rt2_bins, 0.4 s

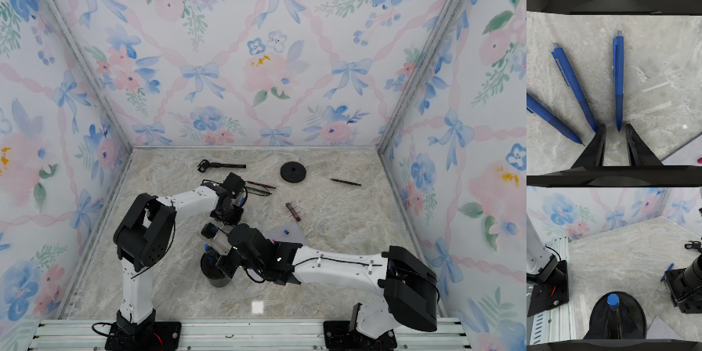R 174 115 185, 31 80 -51, 92 -38 -5, 9. L 371 85 16, 24 -9 -97, -37 -93 -1, 28. Camera -126 -18 888, 63 -1 -78, -1 -100 1

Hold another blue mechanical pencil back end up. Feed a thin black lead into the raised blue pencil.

0 128 128 124 128 128 128 255 138 123 136 123 117 129 178
